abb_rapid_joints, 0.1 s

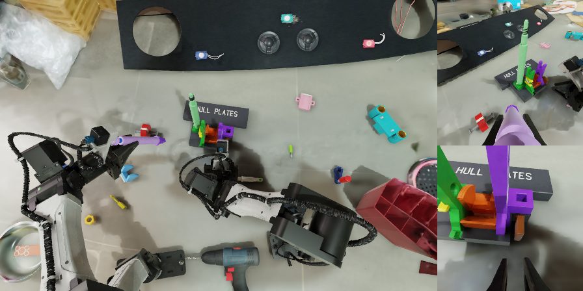R joints 55 103 44 -5 50 54, 297 -30 43, 79 -21 -58, -22 -97 6, 18. L joints 25 78 54 -35 66 56, 325 210 225, 57 -74 -34, -79 -61 0, 22. Camera 87 17 829, 30 -5 -95, -15 -99 0
T_ROB_R: MoveAbsJ [55.1,103.2,43.7,-5.1,50.2,54.5], vmax, fine, tool0;
T_ROB_R: g_MoveTo 18.2;
T_ROB_L: MoveAbsJ [24.8,78.0,54.0,-34.6,66.3,56.4], vmax, fine, tool0;
T_ROB_L: g_MoveTo 21.7;

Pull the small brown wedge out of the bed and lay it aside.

T_ROB_R: MoveAbsJ [55.6,104.0,42.0,0.0,57.8,57.8], vmax, fine, tool0;
T_ROB_R: g_MoveTo 18.0;
T_ROB_L: g_MoveTo 0.0;
